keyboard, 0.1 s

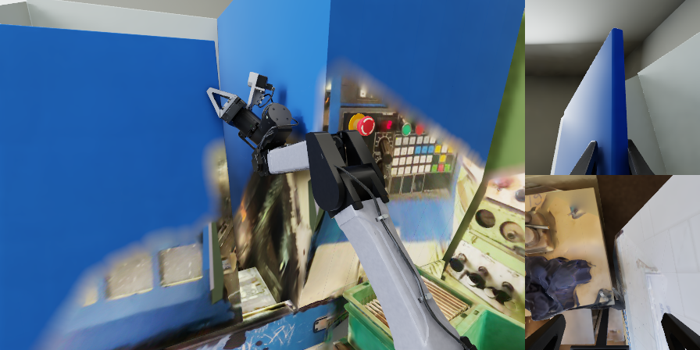R 646 123 -388, 47 88 10, 24 -2 -97, 92. L -122 -14 681, -75 -63 20, 9 19 98, 27. Camera 450, 0 28 96, 100 0 0

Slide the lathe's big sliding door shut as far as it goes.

L> d1 w1 x27
